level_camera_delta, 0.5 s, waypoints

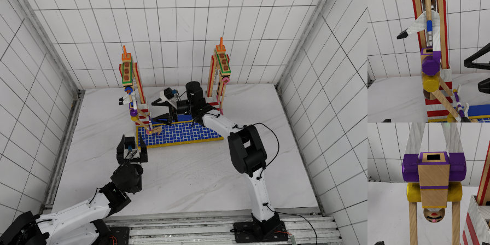R -119 724 535, -99 11 -12, -12 0 99, 79. L -187 691 392, -13 -1 99, 99 10 13, 53. Camera 933, 0 83 55, 100 0 0

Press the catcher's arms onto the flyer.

R539415475505521500501 L500500500500500500501
